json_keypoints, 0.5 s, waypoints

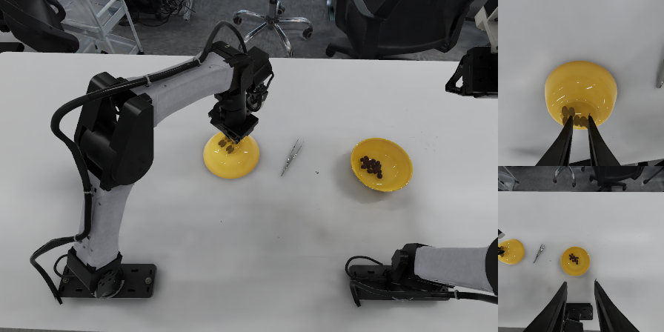R 277 -354 322, 47 1 -88, 0 -100 -1, 35. L 335 48 72, 1 2 -100, -62 -79 -2, 18. Camera -81 2 715, 46 1 -89, 1 -100 -1
{"right": {"points": [220.4, -354.6, 427.6, 277.0, -326.4, 322.1, 276.8, -381.0, 321.5]}, "left": {"points": [334.2, 45.1, 192.2, 323.2, 32.5, 71.8, 346.9, 62.7, 72.6]}}

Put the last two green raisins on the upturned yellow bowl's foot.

{"right": {"points": [220.8, -354.0, 427.8, 277.5, -325.5, 322.2, 277.4, -381.1, 321.8]}, "left": {"points": [336.2, 39.1, 181.7, 323.7, 26.7, 61.5, 346.5, 56.5, 62.0]}}
